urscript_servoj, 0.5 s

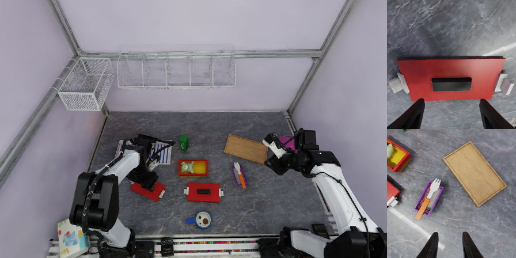R joints -4 68 60 -54 -20 -34, 287 -266 187, 47 32 -82, 56 -83 1, 29. L joints -9 93 58 -56 0 17, 258 263 52, -3 0 -100, -44 -90 1, 71. Camera -118 63 894, 64 -2 -77, -2 -100 1
servoj([-0.0674, 1.1904, 1.0407, -0.9339, -0.3540, -0.6006]) # right
rq_move(177) # right
servoj([-0.1502, 1.6240, 1.0072, -0.9828, -0.0004, 0.3000]) # left
rq_move(66) # left

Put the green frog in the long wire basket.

rq_move(174) # right
servoj([-0.4410, 1.8625, 1.4756, -1.2059, -0.0041, 0.7001]) # left
rq_move(119) # left
